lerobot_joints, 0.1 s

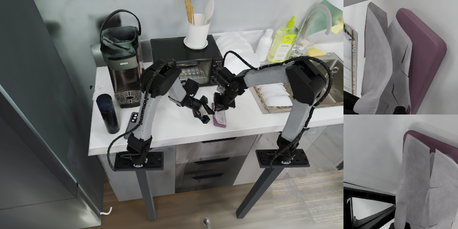R joints 43 98 58 -33 -5 46, 252 -56 56, 16 28 -95, -2 -96 -28, 8. L joints -38 117 50 20 44 112, 261 -42 22, -4 -85 -53, -22 52 -82, 0. Camera -481 180 902, 64 -1 -77, -2 -100 0
{"right_j1.pos": 42.7, "right_j2.pos": 97.9, "right_j3.pos": 58.5, "right_j4.pos": -32.7, "right_j5.pos": -5.3, "right_j6.pos": 45.9, "right_grip.pos": 9, "left_j1.pos": -38.1, "left_j2.pos": 117.2, "left_j3.pos": 49.7, "left_j4.pos": 20.3, "left_j5.pos": 43.9, "left_j6.pos": 112.5, "left_grip.pos": 0}

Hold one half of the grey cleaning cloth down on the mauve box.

{"right_j1.pos": 42.7, "right_j2.pos": 99.0, "right_j3.pos": 58.4, "right_j4.pos": -31.9, "right_j5.pos": -6.2, "right_j6.pos": 46.5, "right_grip.pos": 4, "left_j1.pos": -38.1, "left_j2.pos": 117.2, "left_j3.pos": 49.7, "left_j4.pos": 20.3, "left_j5.pos": 43.9, "left_j6.pos": 112.5, "left_grip.pos": 0}
